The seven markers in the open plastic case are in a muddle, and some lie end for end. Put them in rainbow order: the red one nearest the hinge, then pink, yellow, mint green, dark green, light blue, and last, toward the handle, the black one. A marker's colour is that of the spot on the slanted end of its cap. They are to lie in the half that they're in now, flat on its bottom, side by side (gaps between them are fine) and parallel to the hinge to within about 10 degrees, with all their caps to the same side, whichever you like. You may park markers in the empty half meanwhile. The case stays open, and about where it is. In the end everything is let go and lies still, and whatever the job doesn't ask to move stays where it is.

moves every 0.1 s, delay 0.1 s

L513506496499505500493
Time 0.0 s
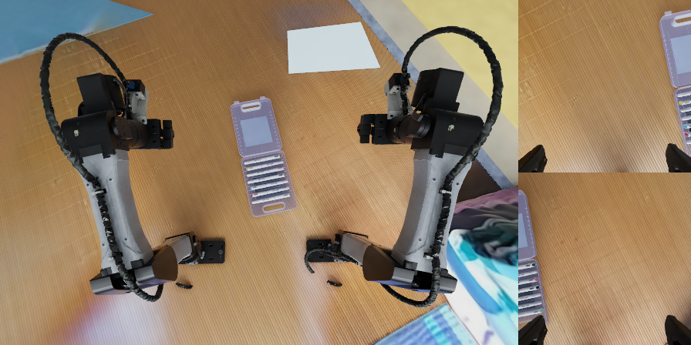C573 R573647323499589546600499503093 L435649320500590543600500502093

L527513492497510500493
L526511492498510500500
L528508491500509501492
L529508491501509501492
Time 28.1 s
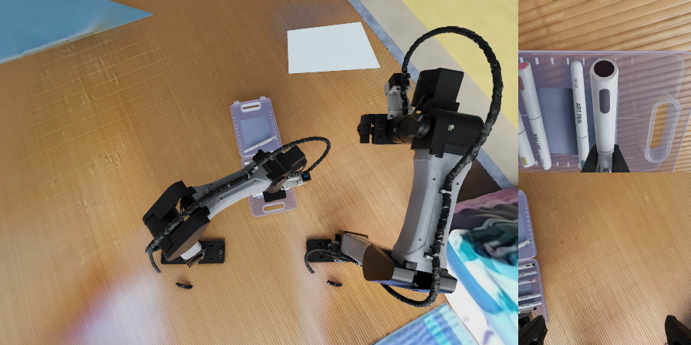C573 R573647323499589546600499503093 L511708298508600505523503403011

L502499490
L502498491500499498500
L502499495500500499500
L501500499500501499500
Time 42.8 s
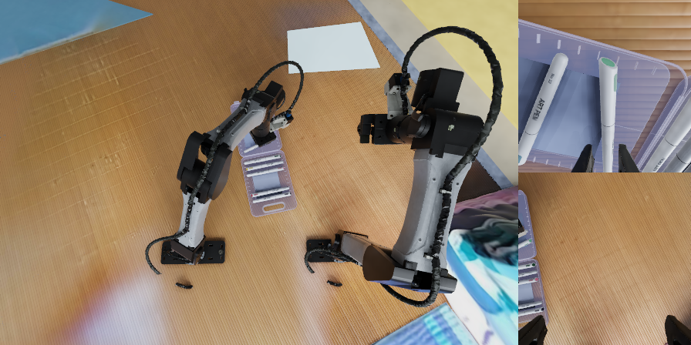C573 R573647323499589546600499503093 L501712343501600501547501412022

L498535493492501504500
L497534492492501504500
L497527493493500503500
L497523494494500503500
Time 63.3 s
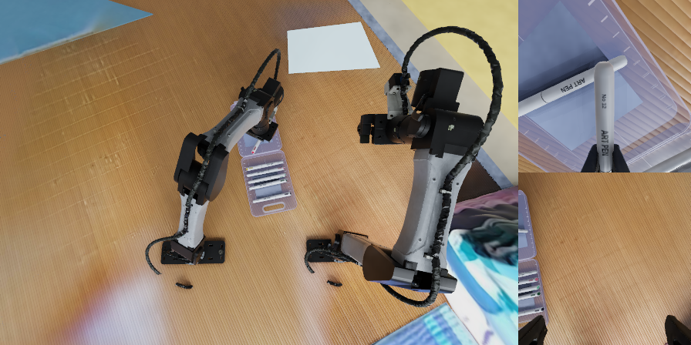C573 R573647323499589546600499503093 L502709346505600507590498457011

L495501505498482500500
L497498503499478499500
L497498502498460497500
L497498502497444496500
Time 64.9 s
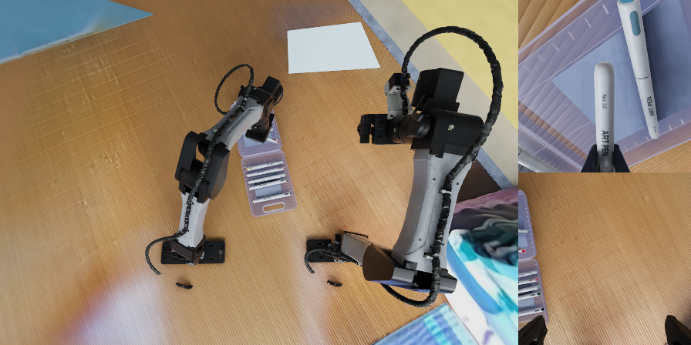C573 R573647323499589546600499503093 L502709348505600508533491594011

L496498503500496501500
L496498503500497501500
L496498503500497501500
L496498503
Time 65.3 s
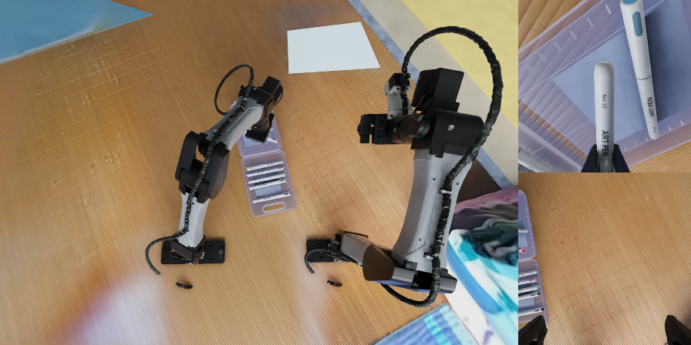C573 R573647323499589546600499503093 L502709348505600508533491594011

L496498503
L496498503
L496498503
L496498503
L496499502
L495501500
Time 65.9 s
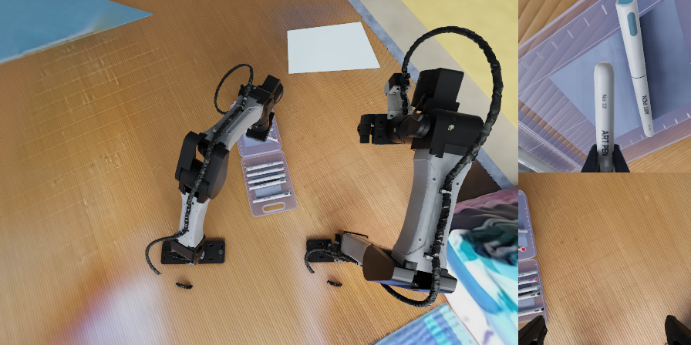C573 R573647323499589546600499503093 L502708349506599509531490595011

L496503499
L497503499
L498503499
L498503500
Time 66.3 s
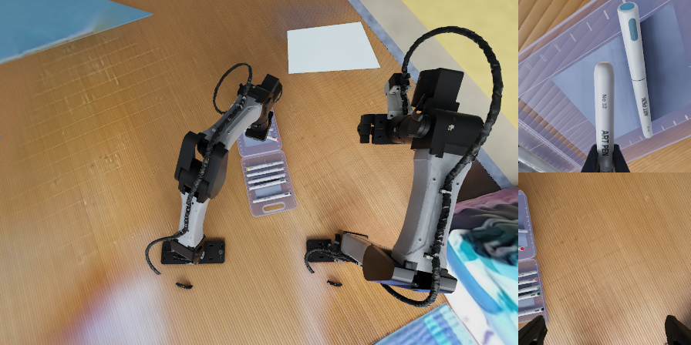C573 R573647323499589546600499503093 L502708349505599508530490595011

L498503500
L498503500
L498503500
L498503500
L498503500
L497514497497500503500
L495524494494500504500
L495529493492500505500
L495529492492500505500
L496523493494500504500
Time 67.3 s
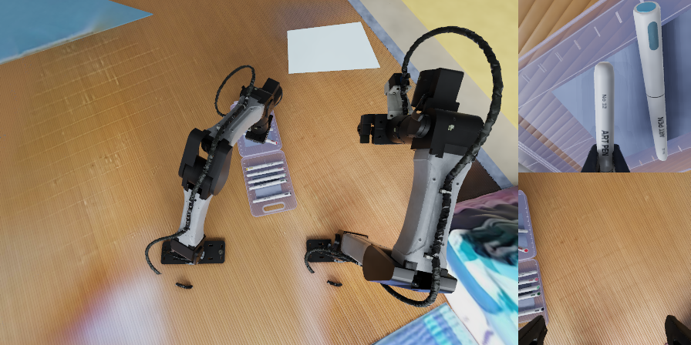C573 R573647323499589546600499503093 L500716347501600501530498595011

L497517495495500503500
L498513495496500502500
L497515495496500502500
L498514496497500502514
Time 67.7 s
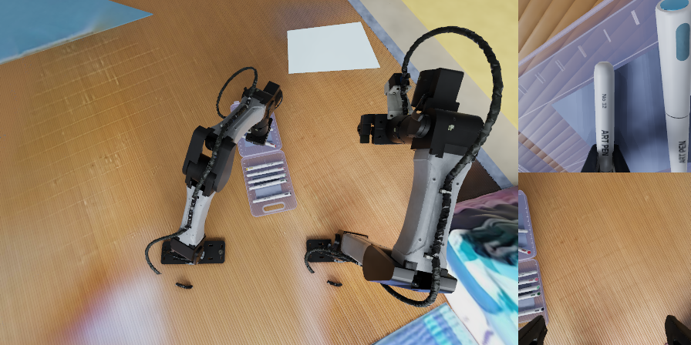C573 R573647323499589546600499503093 L500718347500600499530501595011

L498513496498500502506
L499509498499500501500
L500504501501500500500
L502483503506500497500
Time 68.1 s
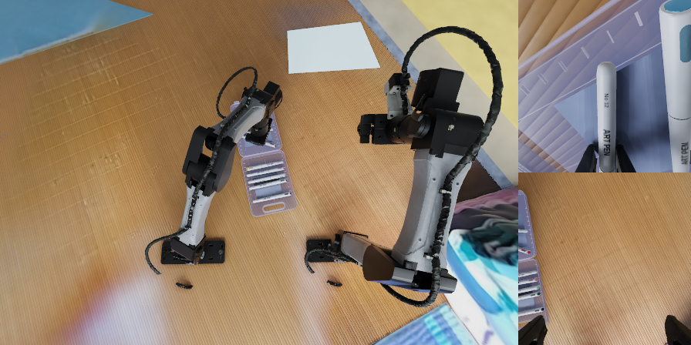C573 R573647323499589546600499503093 L500718347499600499530501595018

L504461507511500495500
L501464514510495495506
L497469520508489496506
L493481525505486497500
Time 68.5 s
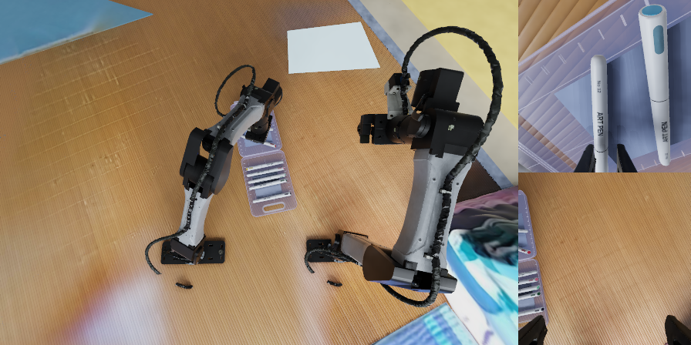C573 R573647323499589546600499503093 L501711350503600505527494596022

L490491523501486499500
L491501516498488500500
L494507507496492501500
L495507502496492501500
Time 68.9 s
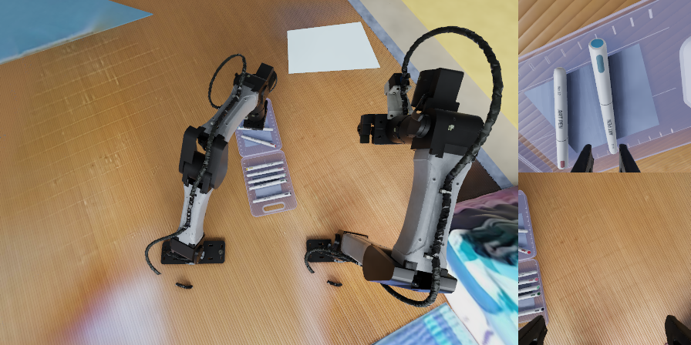C573 R573647323499589546600499503093 L498709359504600509513491599022

L497504503497492501500
L497503505498491500500
L496504506498491500500
L496505502498493501500
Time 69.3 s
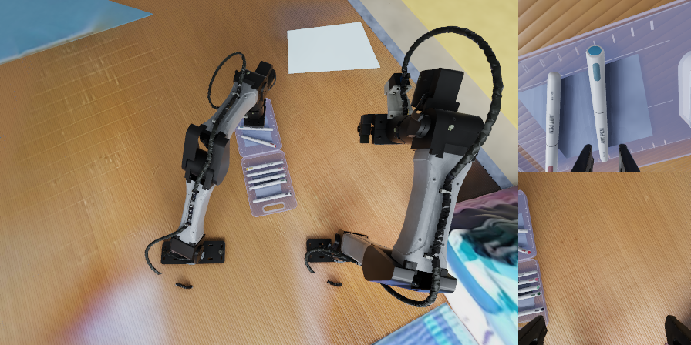C573 R573647323499589546600499503093 L497709361503600508506492600022

L499501500499497500500
L502497497500500500500
L503497497
L503497497
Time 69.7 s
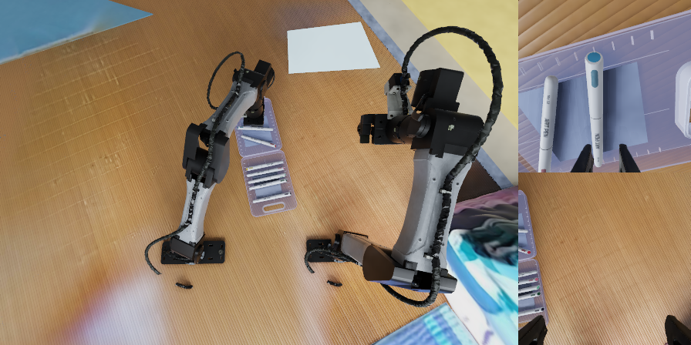C573 R573647323499589546600499503093 L496710362503600507503492600022

L503497497
L503497497
L503497497
L502497498
L501497498
L500497499
L500497499
L500497498
L500497498
L500497498
L500497499
L500497498
L500497499
L503506496498500501500
L505515493496500502500
L504523492494500502500
L503530491492500503500
L500533492492500503500
L499531492492500503500
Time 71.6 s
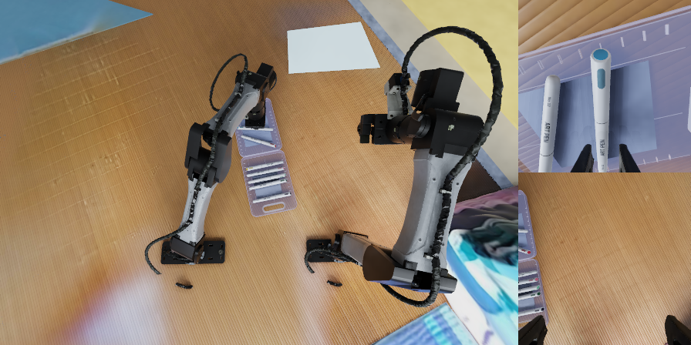C573 R573647323499589546600499503093 L497715360501600503503497600022

L500524494494500502500
L500520494495500502500
L499515496496500502485
L498514496496501501485
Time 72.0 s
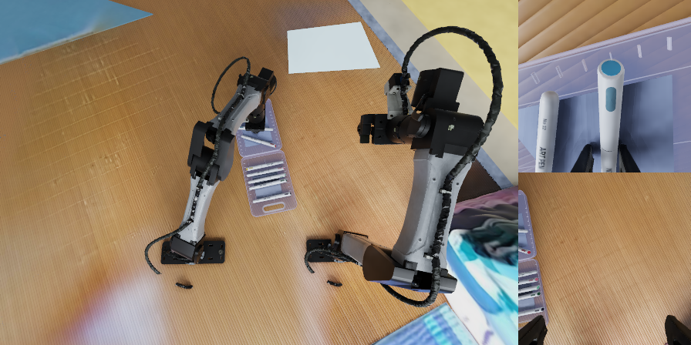C573 R573647323499589546600499503093 L497718360499600501503499600016

L499509497497501501493
L499503498498501500500
L502481501503501498500
L503460504508501496500
L506460495509509496500
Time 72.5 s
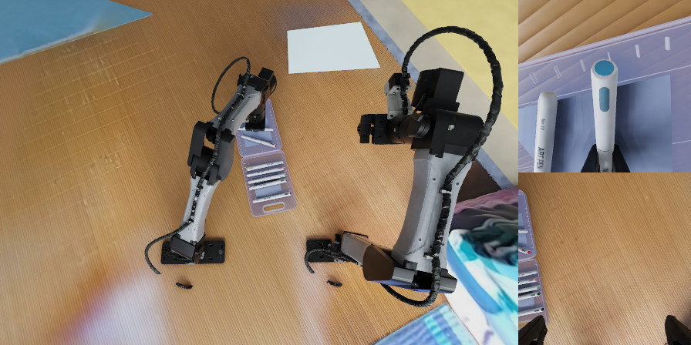C573 R573647323499589546600499503093 L497717360500600501503499600011

L508462487508517496500
L511476472506523498500
L515489465505527499500
L514497471504522499500
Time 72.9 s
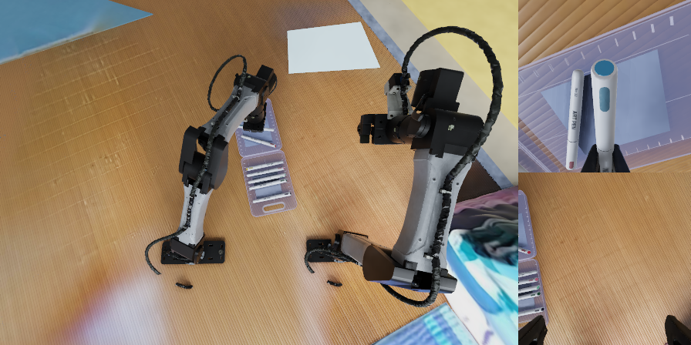C573 R573647323499589546600499503093 L498709351502600505519495598011

L515495474505521498500
L515492475507519497500
L514492468506520497500
L515490465506520497500
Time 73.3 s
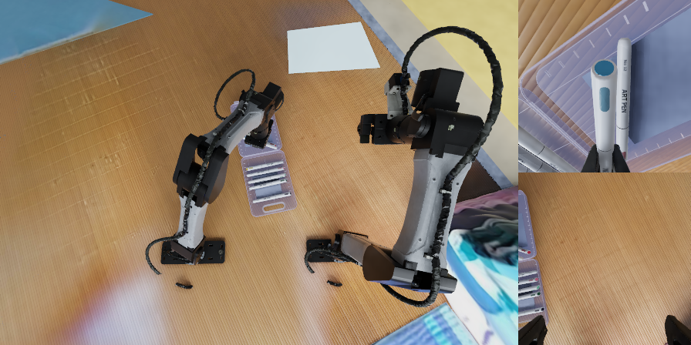C573 R573647323499589546600499503093 L501710339502600504537495593011

L518491465506520496500
L517493464506519496500
L513494476505514496500
L513495476505515496500
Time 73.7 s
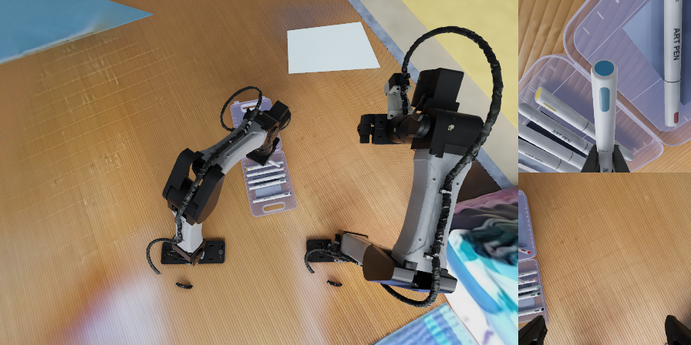C573 R573647323499589546600499503093 L505708325504600506554493584011

L514495473505516496500
L514496464504518497500
L513494475504514497500
L513494480504514496500
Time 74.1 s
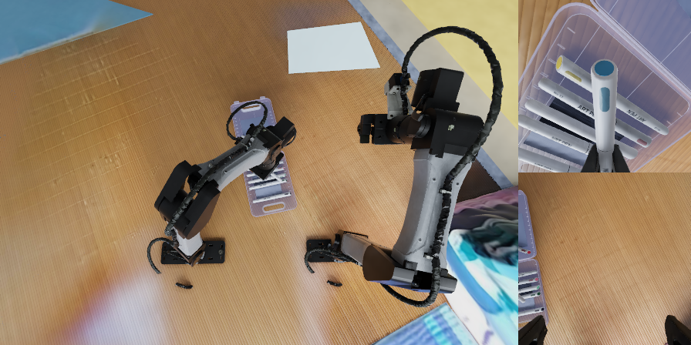C573 R573647323499589546600499503093 L508708314506600506566492575011

L510496482504514497500
L508498479503514497500
L509497480503514497500
L509496488503510497500
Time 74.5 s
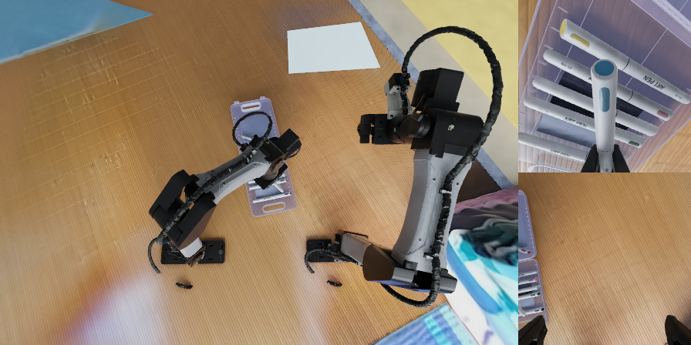C573 R573647323499589546600499503093 L510708307507600507574490566011

L507497492503510497500
L506498493502511498500
L505499491502512498500
L506499491502512498500
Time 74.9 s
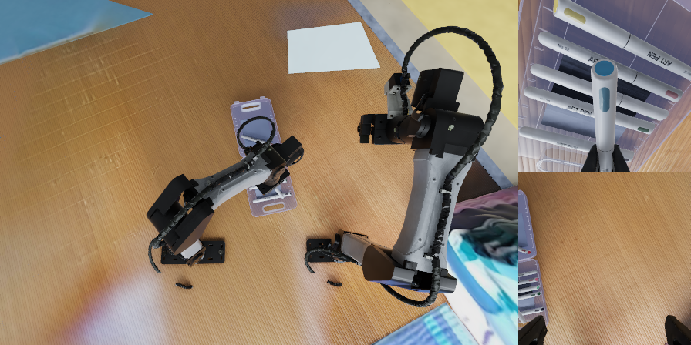C573 R573647323499589546600499503093 L511708304507599507580490560011

L505499491502512498500
L506498493502510498500
L504499497502515499500
L503500500502520500500
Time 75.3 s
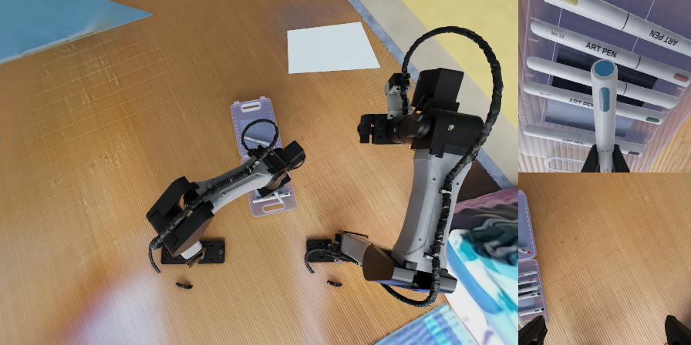C573 R573647323499589546600499503093 L511709302507600506585491552011

L502500501504537501500
L502500501505552502500
L502500501506563503500
L502500501506569503500
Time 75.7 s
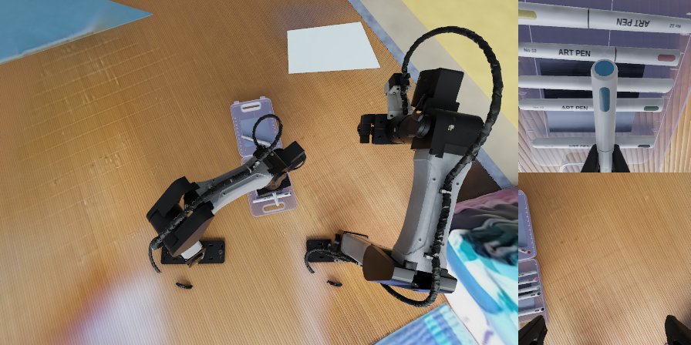C573 R573647323499589546600499503093 L511709301507600505599492515011

L502500501506572503500
L502500501506574503500
L503500501506575503500
L503500501506575503500
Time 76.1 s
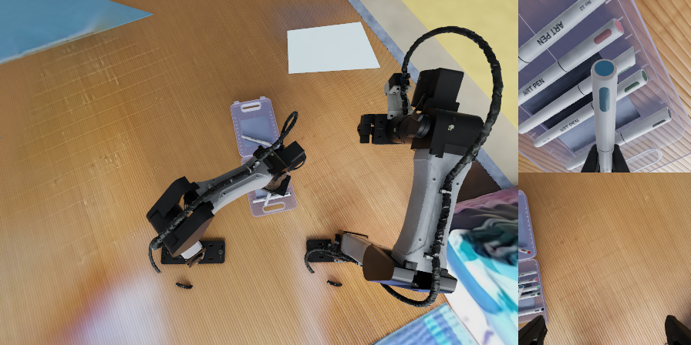C573 R573647323499589546600499503093 L511709301507600504586496449011

L503500501507575503500
L503500500507575503500
L503500500505554502500
L502500500503533501500
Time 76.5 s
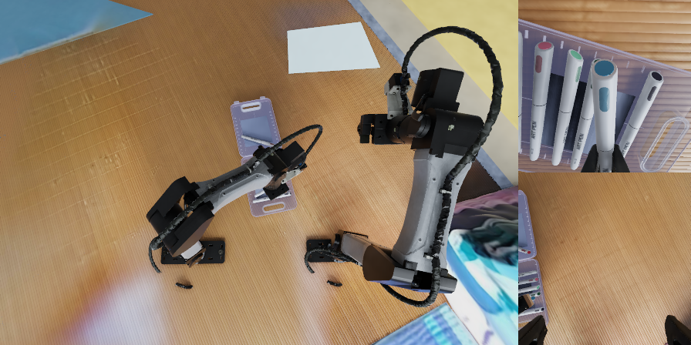C573 R573647323499589546600499503093 L510709301506600504536501407011

L502500500501517500500
L502500500501509499500
L503500500501506498500
L503500500501504498500
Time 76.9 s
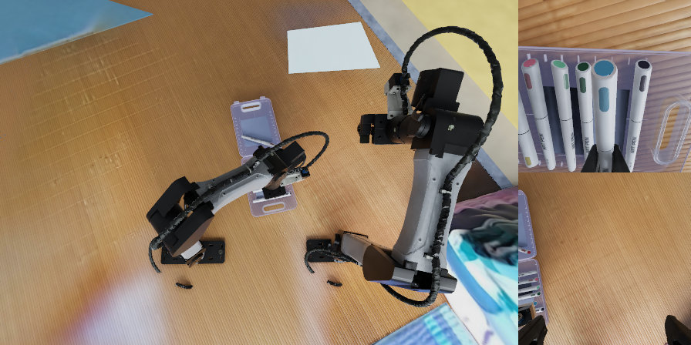C573 R573647323499589546600499503093 L509709301506600504525502403011

L503500500500503498500
L503500500
L503500499
L503500499
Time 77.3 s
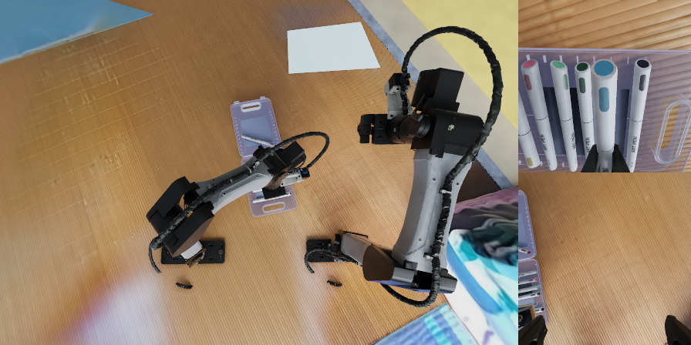C573 R573647323499589546600499503093 L509709301506600504523503403011

L503500500
L503500500
L503500500
L504500500
L503500500
L500511499498502501500
L497522499495502505500
L495530497493502507500
L494533496492502508500
L495526497494501506500
L497520497495501504500
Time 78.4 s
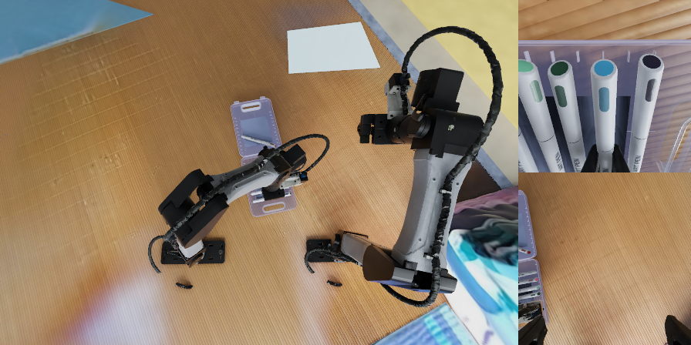C573 R573647323499589546600499503093 L507717299497600497522498403011

L498516498496501502500
L497518497496501503500
L498515497496501503506
L498514497497501502506
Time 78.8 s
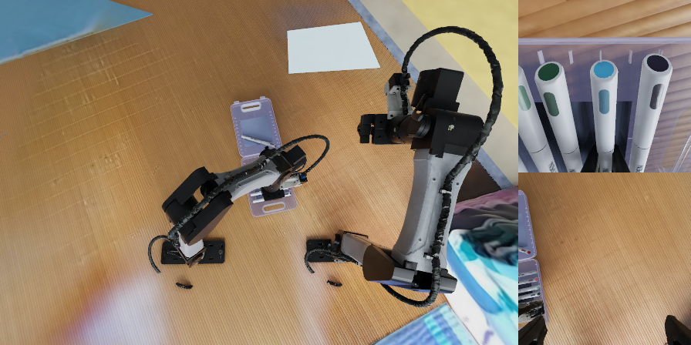C573 R573647323499589546600499503093 L507718299496600496522497403012

L500510498498501501505
L501505501500501499500
L506484505505501493500
L510463509510500487500
L507464522511501487500
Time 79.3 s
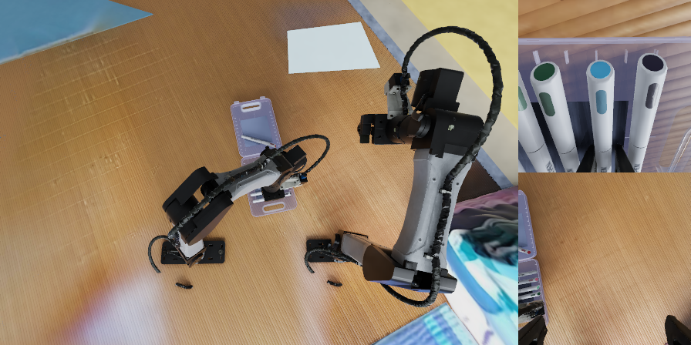C573 R573647323499589546600499503093 L508716299498600498522498402016

L502472533509501489500
L496490543504501495500
L496498544502502498500
L499501539501504499500
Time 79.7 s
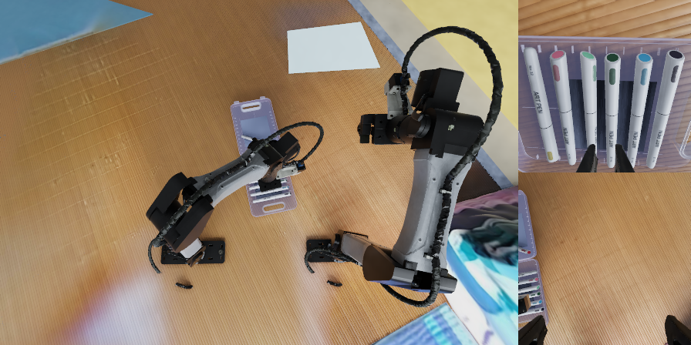C573 R573647323499589546600499503093 L506708310505600505525504403016

L500501529501505500500
L501501524500505500500
L501502520500504500500
L501503518499503499500
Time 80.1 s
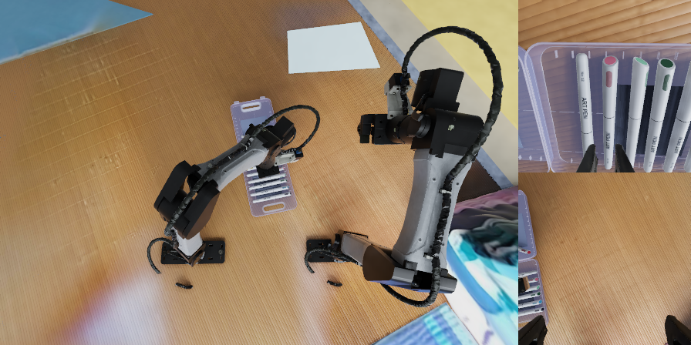C573 R573647323499589546600499503093 L505709318504600506523505403016

L500504515
L501503513
L503503513500503499500
L504502511
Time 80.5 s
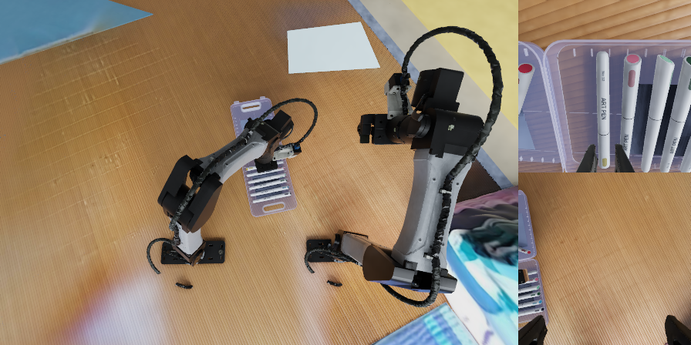C573 R573647323499589546600499503093 L504709322503600505522504403016

L506500508500501498500
L505498505501499497500
L505498504501499497500
L505498504501500497500
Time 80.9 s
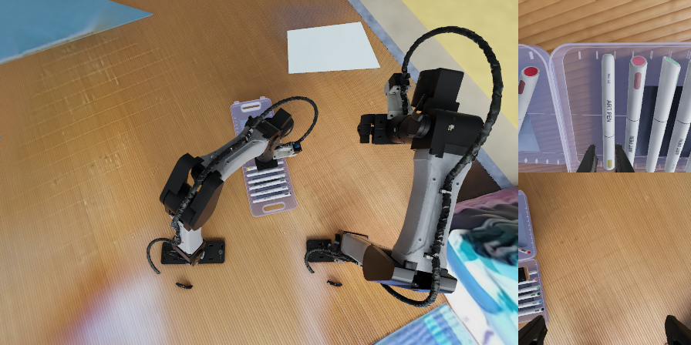C573 R573647323499589546600499503093 L504709323503600505521504402016

L505498504501500497500
L505498504501500497500
L505498504
L505498504501500497500
L505498504
L504498503
L504498503
L504498503
L504498503
L504498503
L504498503
L503499502
L502500501
hold
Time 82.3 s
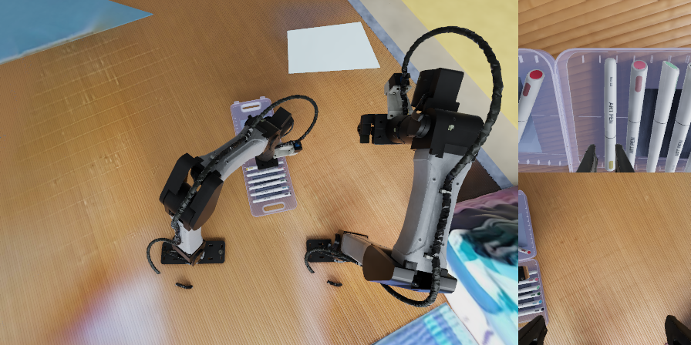C573 R573647323499589546600499503093 L505709323505600505522504402016

hold
L501510500498499501500
L500520500496498503500
L499528498494498504500
L497532496493499506500
L496528495494499505500
